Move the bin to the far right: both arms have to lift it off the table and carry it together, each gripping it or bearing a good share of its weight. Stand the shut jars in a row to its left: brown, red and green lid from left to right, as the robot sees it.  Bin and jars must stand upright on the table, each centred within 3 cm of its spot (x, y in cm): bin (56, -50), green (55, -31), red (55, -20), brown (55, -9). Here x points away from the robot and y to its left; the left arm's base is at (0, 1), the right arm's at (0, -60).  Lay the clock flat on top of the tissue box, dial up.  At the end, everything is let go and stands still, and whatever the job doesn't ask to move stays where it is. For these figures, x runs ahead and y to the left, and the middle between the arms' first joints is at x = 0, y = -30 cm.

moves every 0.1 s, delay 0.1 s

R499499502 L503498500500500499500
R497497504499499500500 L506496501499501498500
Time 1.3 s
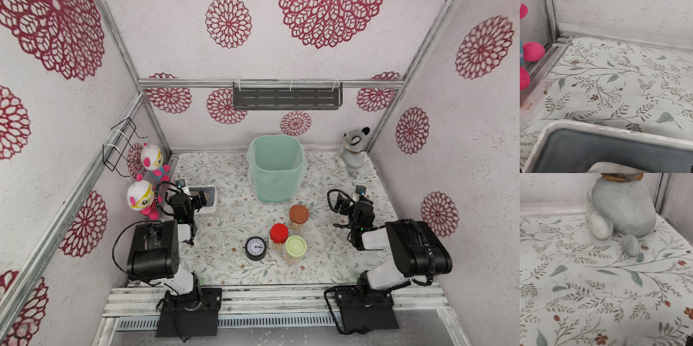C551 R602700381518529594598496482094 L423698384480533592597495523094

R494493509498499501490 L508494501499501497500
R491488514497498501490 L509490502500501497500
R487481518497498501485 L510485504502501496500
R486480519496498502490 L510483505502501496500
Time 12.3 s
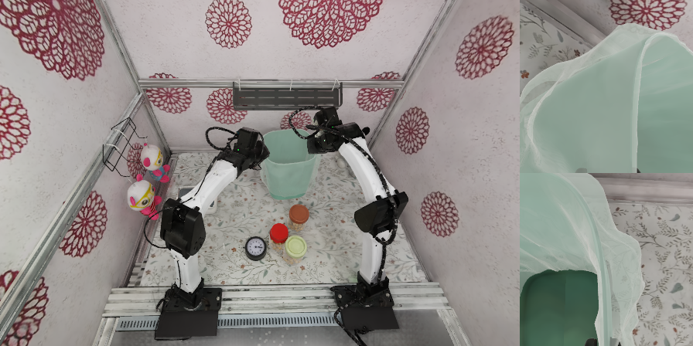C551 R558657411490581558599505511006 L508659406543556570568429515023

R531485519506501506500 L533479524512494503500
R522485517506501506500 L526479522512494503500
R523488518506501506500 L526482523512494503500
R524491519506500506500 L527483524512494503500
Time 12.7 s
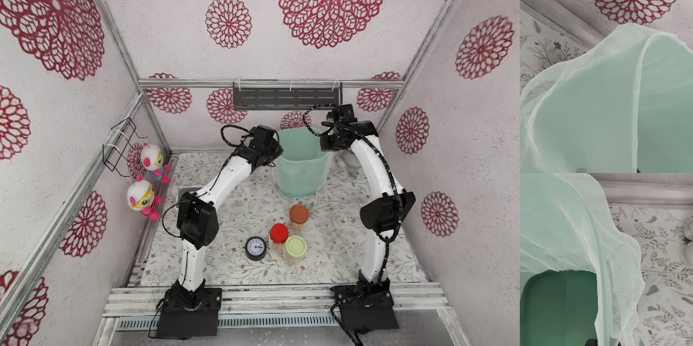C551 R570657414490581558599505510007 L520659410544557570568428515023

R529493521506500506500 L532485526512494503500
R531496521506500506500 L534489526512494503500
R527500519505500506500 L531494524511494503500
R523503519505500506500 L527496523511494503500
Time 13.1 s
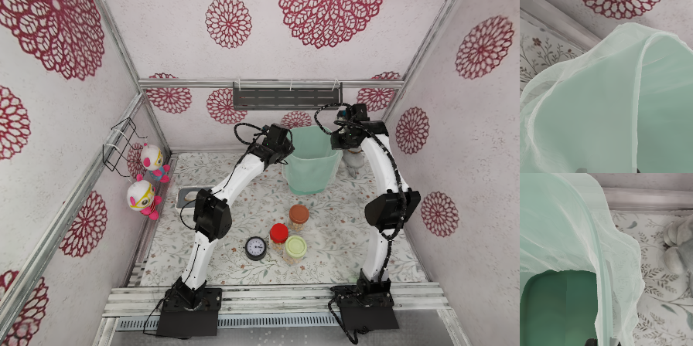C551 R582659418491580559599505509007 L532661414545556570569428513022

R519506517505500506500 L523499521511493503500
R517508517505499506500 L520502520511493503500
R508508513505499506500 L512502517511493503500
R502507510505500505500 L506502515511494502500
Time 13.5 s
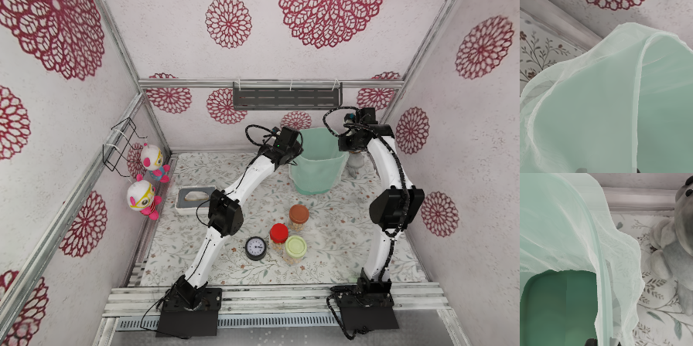C551 R590664422489580560599506510007 L541666418543556571569429513023

R499507506503502504500 L502504513509495502500
R498506503501502503500 L501505512508495501500
R497505502499503503500 L500505511507495501500
R497505503499503503500 L500504511507495501500
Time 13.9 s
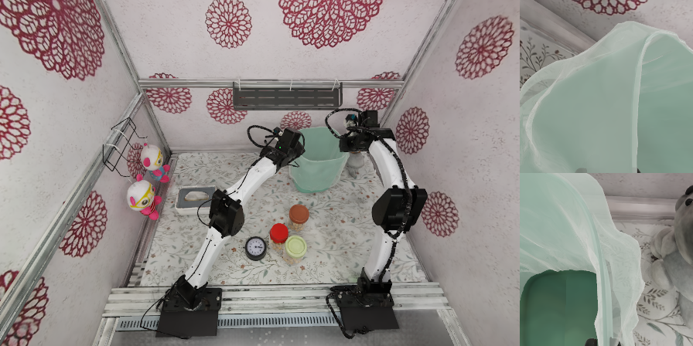C551 R591665423487577562599508512006 L542666418543554573570429511023

R497505503499503503500 L500505512506495502500
R498505503499503503500 L500505512506495502500
R497505503499503503540 L500505512506495502540
R497505503499503503540 L500505512506495502540
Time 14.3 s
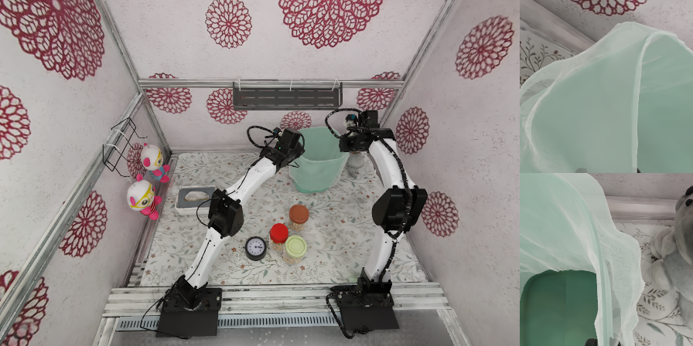C551 R590665423484577562599509514014 L542666419543553573569428511031

R504505504499507500528 L500504509506495503530
R517503507500512496500 L500494504506496503508
R520503508501513495500 L500491501506496503500
R521502508501512494500 L498491501505497503500
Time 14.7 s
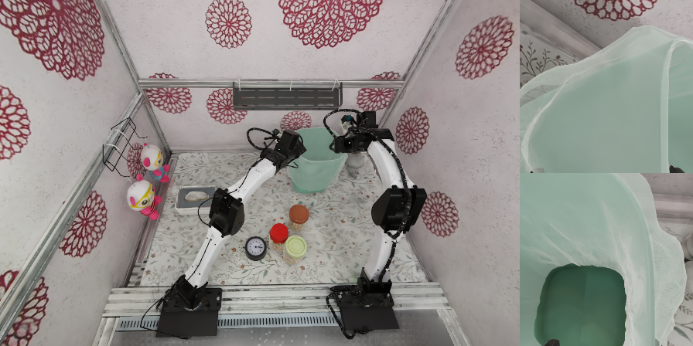C551 R585666422475576559597516520049 L541670422542552575568428512069

R521503507501511493500 L500492499504498503500
R521502507501510493500 L501494498
R521497502501509493537 L499491494501500501524
R520492496501507493537 L497489491500500500524
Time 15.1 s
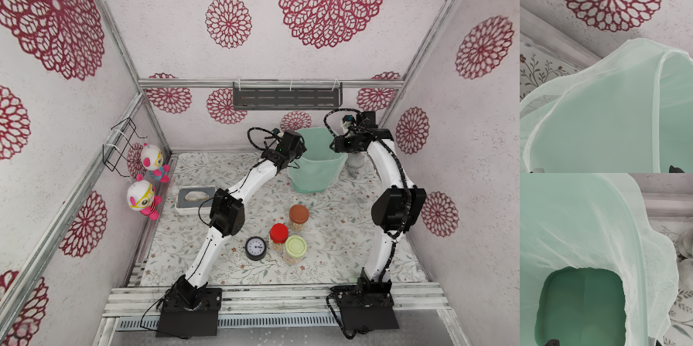C551 R586666422478576560597516515057 L541669422538550578570429511075

R518483488501505494528 L492479480500501500512
R518474480501504494509 L487466470
R516467471501503495505 L484455463
R516460464502502495500 L482442462504503497500
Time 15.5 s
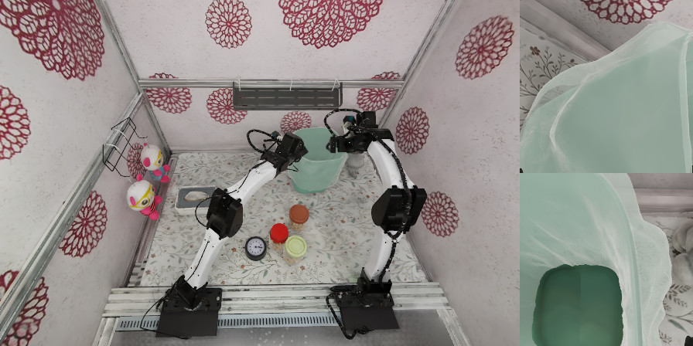C551 R586666421479578559598516514093 L539670418537554576572432513093

R516465471503502495500 L484449473504502496500
R513474469502500495500 L486464477505505498500
R510485468501498494500 L489481479504508500500
R506495465500497494500 L489495477504512503500
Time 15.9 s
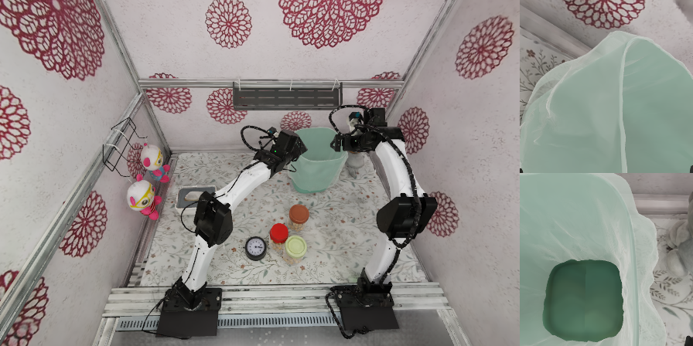C551 R587657413480576561598515514093 L535659409539551577572432509093

R503494466501495495500 L491491477506515502500
R500493468504494495500 L492484474509518500500
R497492472506493495500 L491478474511520500500
R495494471506492495500 L489478474512523500500
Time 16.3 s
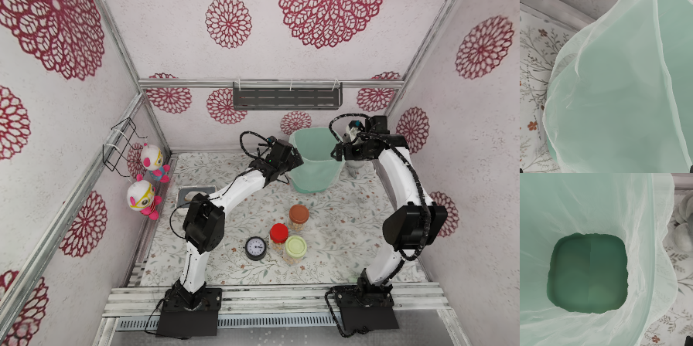C551 R586660403477579557597515518093 L532667401545555571578438499093

R493494472507491495500 L489479474513525501500
R490495470507490495500 L489484472513526502500
R488496468507489495500 L491486470513528503500
R488497466507489495500 L492487469513529503500
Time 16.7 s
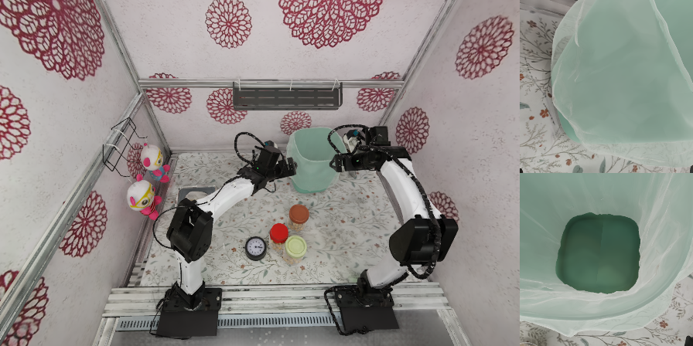C551 R582663393473579556596514525093 L528669393556553564579443478093

R488498465507488495500 L492487469513529503500
R487500463507488495500 L491488469513529503500
R486501462507487495500 L492489468512528503500
R491498473507491495500 L495486475510522501500
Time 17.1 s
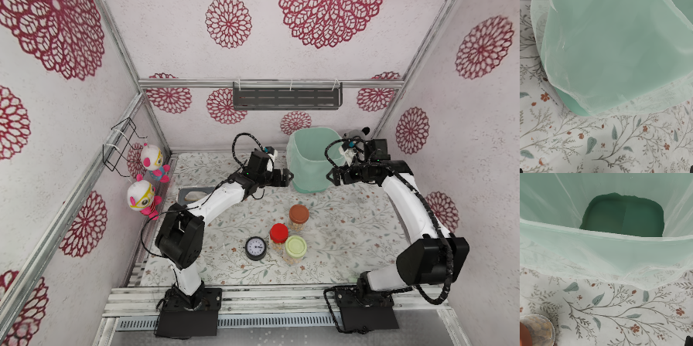C551 R577666381468578554592513536093 L524672385567553552575451454093

R491498473507490496500 L495487475509521501500
R490501471506490496500 L493489474509522501500
R492503472505491496500 L492491476507519501500
R490502469505490496500 L491492476506519502500
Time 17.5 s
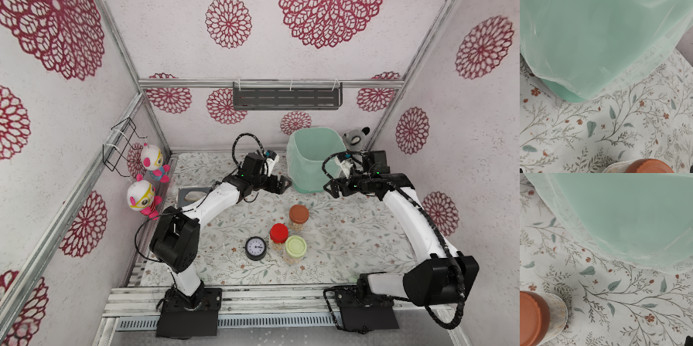C551 R572668371463577552588512546093 L523673380573552543566459437093

R489503468506490496500 L492493474506519502500
R490505468505490496500 L491494474505518502500
R489506466505489496500 L490496473504518502500
R489506466505489496500 L490495473505519502500
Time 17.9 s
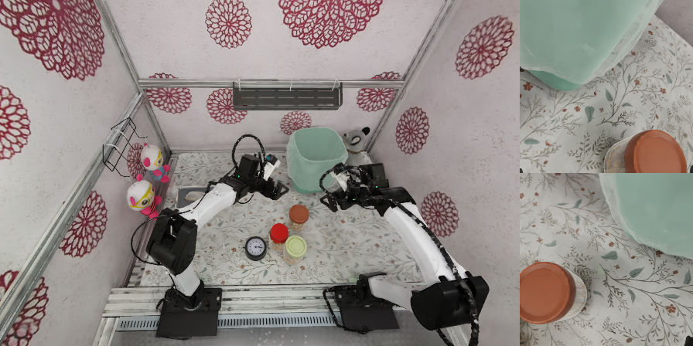C551 R568671360458576550583510555093 L521675375577554535558466426093

R490508467504490495500 L490495474504517502500
R489508466505490496500 L490496473504517502500
R489509465504490496500 L490496473504518502500
R492510468504491495500 L490495475503516501500
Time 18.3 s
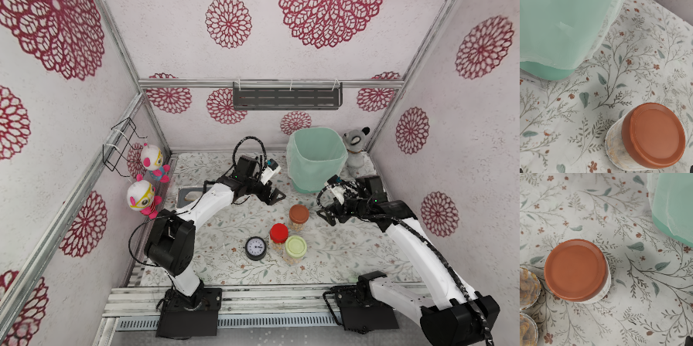C551 R562674349452575546576509564093 L519677371578557526548473416093

R493509468504492495500 L489496473503517501500
R493511467503492495500 L489496471503518502500
R497511473503495495500 L490495474502515501500
R498511474502496495500 L490495472502516501500
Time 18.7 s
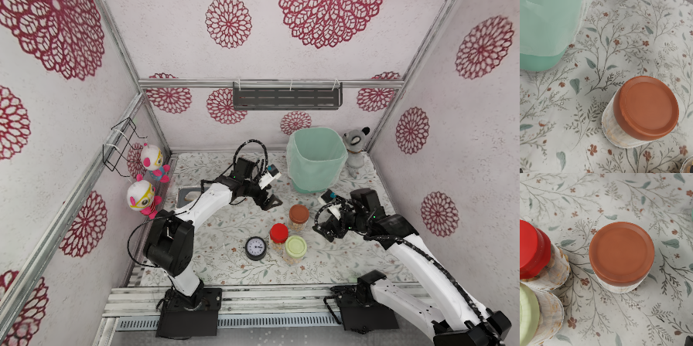C551 R556676337446573541566507575093 L517679366578560518536479409093

R498512474502497495500 L489495471503518501500
R497514471502496495500 L487496469503520502500
R498513473502497495500 L487496467504521502500
R500512478502499495500 L487495467504521502500
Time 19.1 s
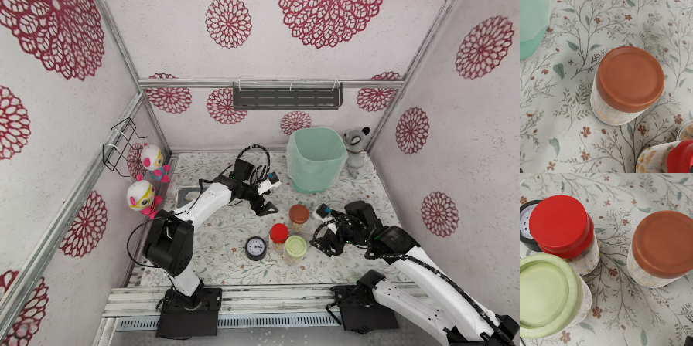C551 R551679327442573536557506582093 L514683360576565508523485404093

R501511481503500495500 L487494467504521501500
R503510486503502495500 L487494466504521501500
R504508490503503496500 L487494466504521501500
R505506496503504496500 L487494466504521501500
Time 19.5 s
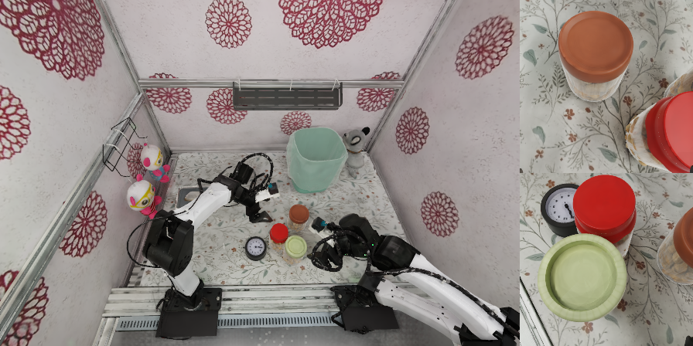C551 R548682318440574531551505586093 L511687353572570497504492400093

R506505499504504497500 L488493467503519501500
R507505501504504497500 L489492470502516500500
R507503501504504497500 L491491473501513500500
R505501501504503497500 L492491476500510499500
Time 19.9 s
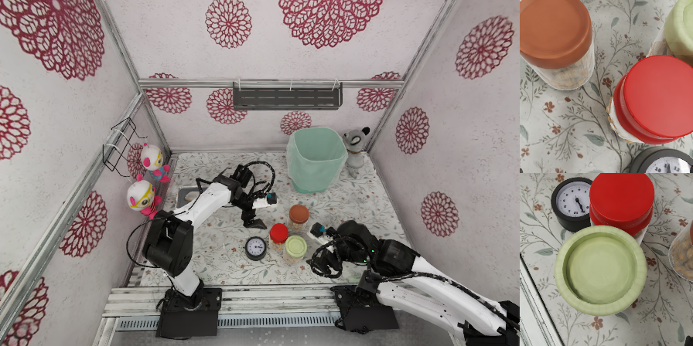C551 R547684314440574530549505587093 L508688347567573489487497401093

R505502501504503497500 L492492478499508500500
R506502504504504498500 L494492480498506499500
R507502504504504498500 L494493480498505500500
R506501504505504498500 L494494479497505500500
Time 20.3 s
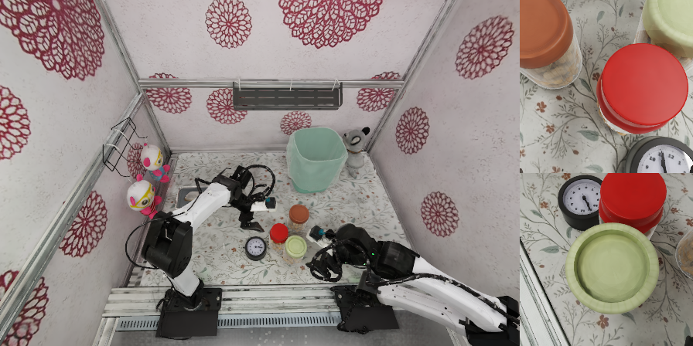C551 R546684313440575529548505588093 L507689345565574486480500402093

R505500502505503498500 L493494478497506500500
R505501502505503498500 L493494479497505500500
R506501505505504498500 L495493481497504499500
R507500508505504498500 L496492483496502499500
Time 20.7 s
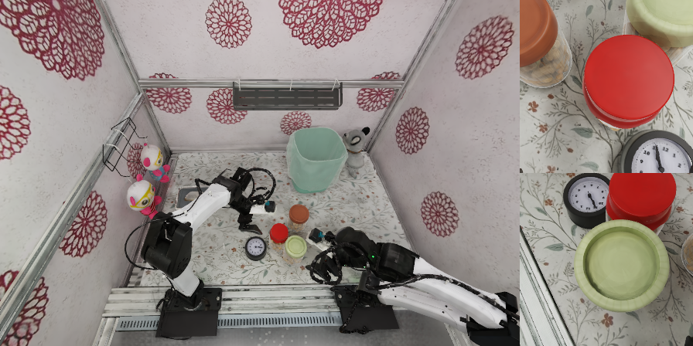C551 R546685311440575528547505588093 L506690343563576484475501403093

R507499509505505498500 L497490485496501498500
R507499509505504498500 L497490486495500498500
R507499509505504498500 L497490487495500498500
R506499507504503499500 L498490487495500498500
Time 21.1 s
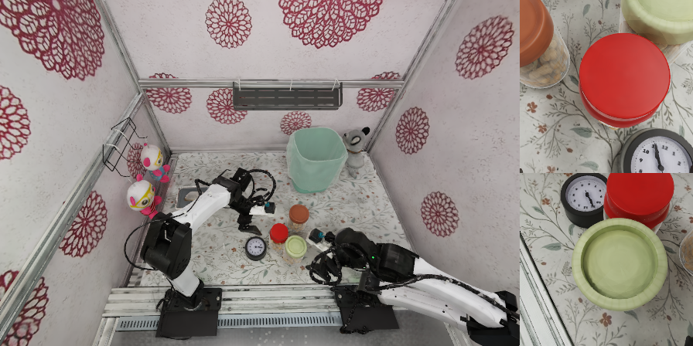C551 R546685311440575530548503588093 L505690342563576484473502404093

R504500505503502499500 L498491488496500498500
R503501503 L500494491496500498500
R502501502 L501497494496500498500
L502499497497500498500
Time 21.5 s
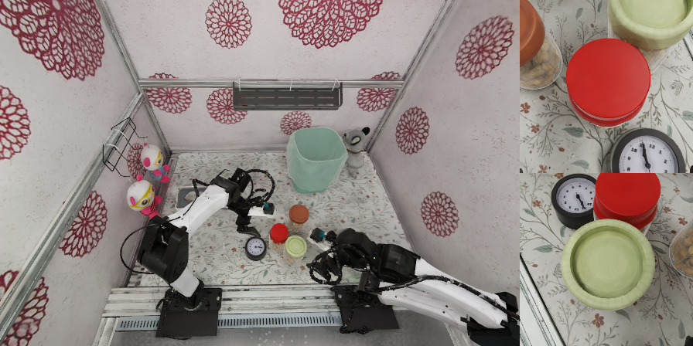C551 R547685312441574533550501587093 L505688340563576483473500404093

hold
hold
hold
hold
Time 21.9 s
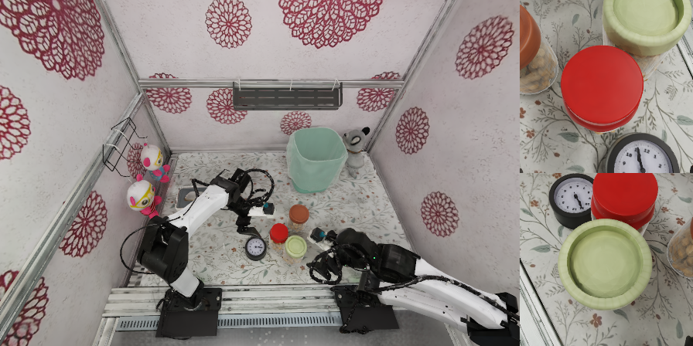C551 R547685313442574533550500587093 L505687339564574481473499404093

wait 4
L502504500
L505507500
L513516500
L520522499
L526528499
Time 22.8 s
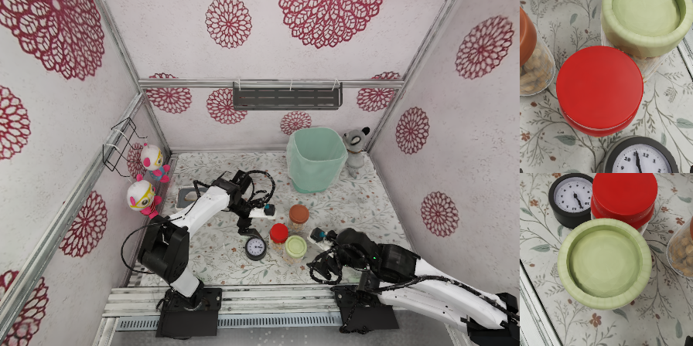C551 R547685313442574534550500587093 L507690338564574480473498404093

L528530501
L528528503503498500500
L527527505504497500500
L524524506505497500500
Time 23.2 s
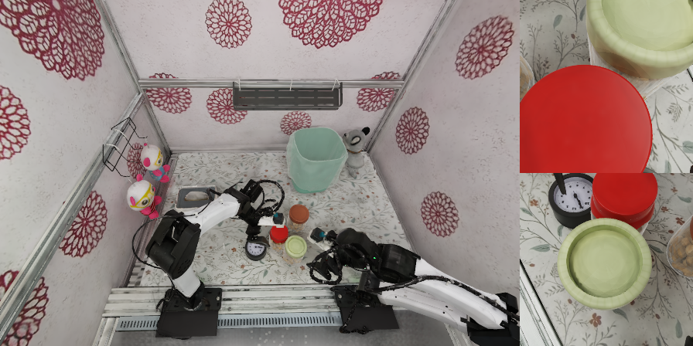C551 R547685313442574534550500587093 L514699334564573476471494405093

L522522507505497500500
L517517508505497500500
L513513508505497501500
L508508509505497501500
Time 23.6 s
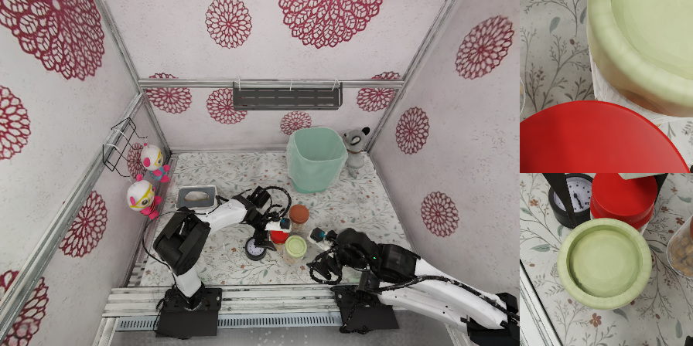C551 R547685313442574534550500587093 L520705333564573477472495404093

L505504509505498501500
L502504508504498501500
L501505507503499502500
L501505506503499502460
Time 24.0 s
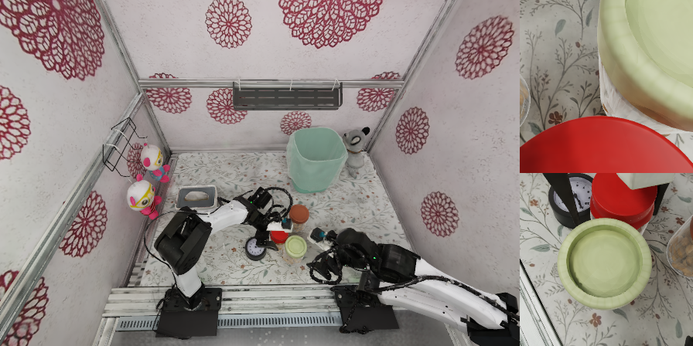C551 R547685313442574534550500587093 L522706334565573479473497404093

L501505506503499502460
L501503505503499501460
L500503505503499501460
L500502504503500501460
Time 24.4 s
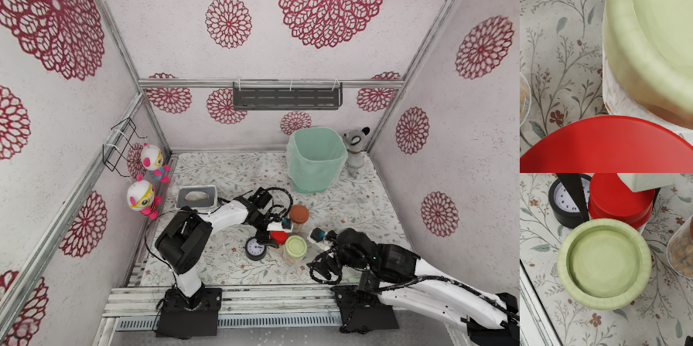C551 R547685313442574534550500587093 L522706334565573479473497404074

L500498504
L500494504
L500484503
L500474503
